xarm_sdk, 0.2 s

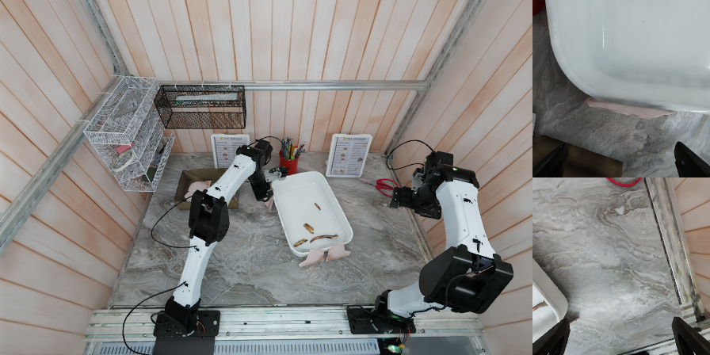R 294 -415 199, 24 -9 -97, -36 -93 0, 94. L 453 69 92, 13 -14 -98, -95 -31 -9, 93. Camera -110 52 879, 63 0 -78, -1 -100 -1
right.set_servo_cartesian([293.9, -415.2, 198.9, -179.9, -14.6, -20.9])
right.set_gripper_position(846)
left.set_servo_cartesian([453.5, 69.2, 92.3, -174.9, -9.9, -72.9])
left.set_gripper_position(838)

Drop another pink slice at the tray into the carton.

right.set_servo_cartesian([293.9, -415.2, 199.0, -180.0, -14.6, -20.9])
right.set_gripper_position(850)
left.set_servo_cartesian([455.2, 60.1, 90.3, -174.1, -9.1, -78.8])
left.set_gripper_position(850)
